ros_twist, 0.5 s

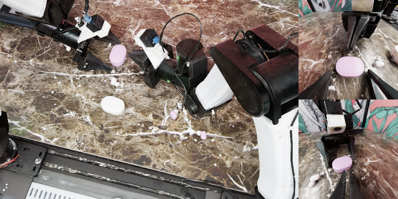R 314 67 38, 34 91 -24, 94 -35 -1, 6. L 319 135 13, -2 -90 -43, -100 1 2, 83. Camera -94 -70 700, 40 10 -91, 23 -97 0

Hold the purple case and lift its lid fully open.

right_twist: {linear: {x: 0.000, y: 0.000, z: 0.000}, angular: {x: 0.00, y: 0.00, z: 0.00}}
right_gripper: {position: 0.006}
left_twist: {linear: {x: 0.001, y: -0.001, z: -0.001}, angular: {x: 0.00, y: 0.00, z: -0.01}}
left_gripper: {position: 0.082}
